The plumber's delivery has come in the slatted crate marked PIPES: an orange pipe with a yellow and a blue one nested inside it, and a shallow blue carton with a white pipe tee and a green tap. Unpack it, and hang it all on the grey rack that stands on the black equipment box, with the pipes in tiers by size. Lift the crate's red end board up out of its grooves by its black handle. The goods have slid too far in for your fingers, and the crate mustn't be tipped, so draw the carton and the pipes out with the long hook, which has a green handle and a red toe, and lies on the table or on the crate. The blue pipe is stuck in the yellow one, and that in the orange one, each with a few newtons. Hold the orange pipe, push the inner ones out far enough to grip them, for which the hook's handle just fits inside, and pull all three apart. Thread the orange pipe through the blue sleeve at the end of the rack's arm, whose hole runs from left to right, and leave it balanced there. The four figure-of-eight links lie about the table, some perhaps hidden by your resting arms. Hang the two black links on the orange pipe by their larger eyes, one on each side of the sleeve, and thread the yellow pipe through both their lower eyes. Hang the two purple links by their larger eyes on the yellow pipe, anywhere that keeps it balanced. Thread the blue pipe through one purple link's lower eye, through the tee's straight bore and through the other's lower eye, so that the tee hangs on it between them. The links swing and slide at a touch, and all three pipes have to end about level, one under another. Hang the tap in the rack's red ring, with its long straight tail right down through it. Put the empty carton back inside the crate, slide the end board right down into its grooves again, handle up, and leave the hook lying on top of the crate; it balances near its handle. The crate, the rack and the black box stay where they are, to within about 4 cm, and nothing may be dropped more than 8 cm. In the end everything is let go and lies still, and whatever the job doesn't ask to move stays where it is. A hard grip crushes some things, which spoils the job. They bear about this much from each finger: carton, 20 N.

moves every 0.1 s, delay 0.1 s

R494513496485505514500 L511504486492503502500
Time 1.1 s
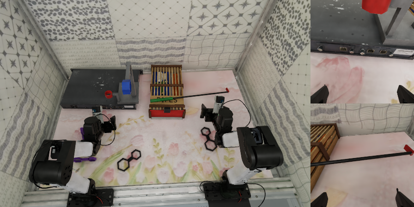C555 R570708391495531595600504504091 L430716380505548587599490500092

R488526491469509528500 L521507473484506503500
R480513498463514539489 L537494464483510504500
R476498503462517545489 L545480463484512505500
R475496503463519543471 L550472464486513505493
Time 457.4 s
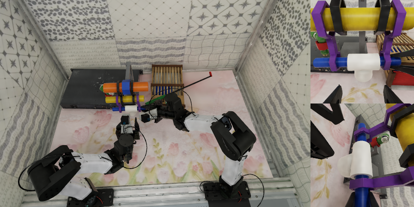C555 R480697377414534538493419558019 L467693363498516599600499503056

R501497502 L502511487496503502500
R500497502 L503511488496503502500
R500498502 L503512490495503503500
R500498501 L502513493495503503500
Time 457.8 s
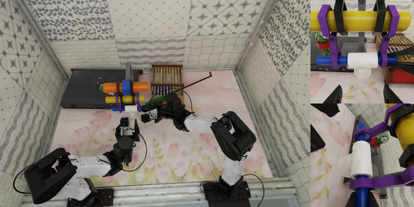C555 R480697377414534539493419558019 L467692361498515599600499502056

R499497501 L502513495495503503500
R499498501 L503513495496503503500
R499498501 L503514495496503503500
R500498502 L503513495496503503500
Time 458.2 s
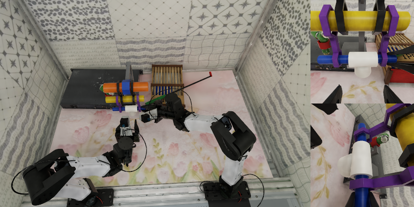C555 R480697377414534539494418558019 L466692360498516599600499502056

R500498501 L503512496496503503500
R500498501 L503509498497502502500
R499498500 L503506499498502501500
R499498500 L503503499
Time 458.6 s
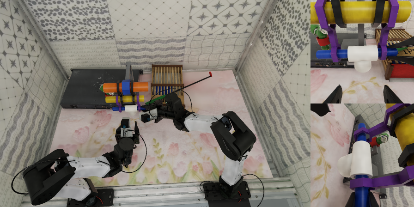C555 R480697377414534539494418557019 L467694360499519598600501501056

L502502500
hold
hold
hold
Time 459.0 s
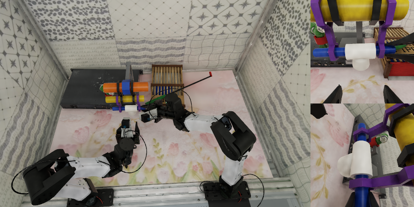C555 R480697377414534539494418557019 L467695359500519598600501500056

hold
hold
R500500500
R500501500
R500501500501500500514
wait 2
R501505499499500499489
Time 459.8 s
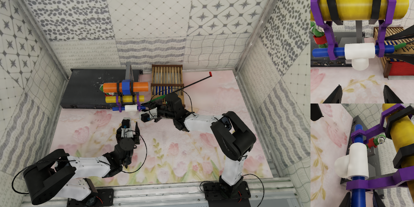C555 R480695378414532540495417556031 L467695359500520598600502499056

R501507499498500498489
R501508499498500498493
R501508499
R501507499
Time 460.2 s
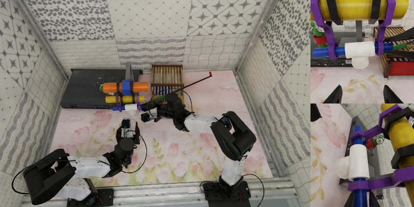C555 R480695378414531540496417555021 L467695359500520598600502499056

R501507499
R501507499498500498519
R501506499498500499519
R500505499499500499511
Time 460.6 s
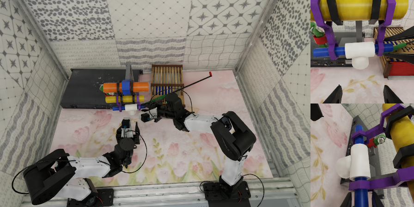C555 R480696377414532540495417556039 L467695360500520598600501499056

R500504499
R500503500
R501503500
R500503500
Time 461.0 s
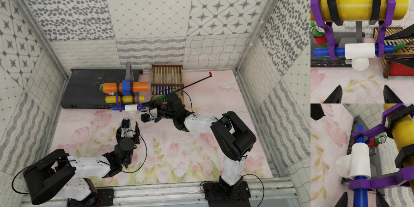C555 R480696377414533539495418557039 L467695360500519598600501499056

hold
hold
hold
hold
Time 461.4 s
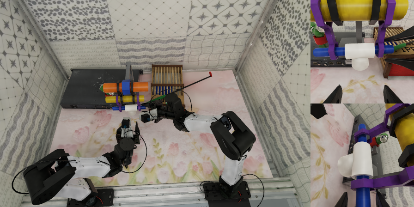C555 R480697377414533539494418557039 L467695360500519598600501499056

R500498500501499500500
R505498499
R509498497501498500500
R520498496500497501500
R529494496501496501500
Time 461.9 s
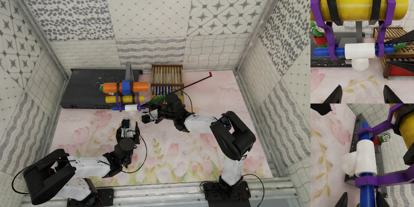C555 R482699377415535539493418557039 L467695360500519598600501499056

R538489493501496502500
R541488489501496502500
R530487488501495502500
R526482481501495502500
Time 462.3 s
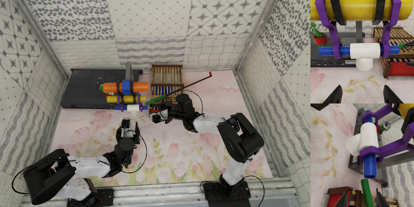C555 R495701377415536539493419559039 L467695360500519598600501499056

R526479475501495502500
R527479471500496501500
R527476472501497502500
R523479473501497502500
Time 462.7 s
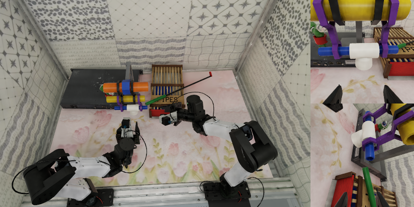C555 R505696371415535539493419558039 L467695360500519598600501499056

R521483474500497501500
R517485477500497501500
R510488483500497501500
R508490485500497501500
